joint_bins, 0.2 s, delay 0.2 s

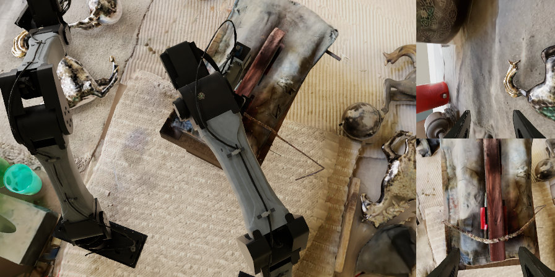R joints 47 116 125 -85 24 55, 338 41 375, 45 -11 -88, -19 -98 2, 70. L joints 32 127 87 -4 -28 51, 435 590 196, 28 74 -61, 2 -65 -76, 49. Camera 24 -43 1229, 25 9 -96, 35 -94 0

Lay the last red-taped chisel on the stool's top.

128 128 128 128 129 128 194 128 128 128 128 128 128 139
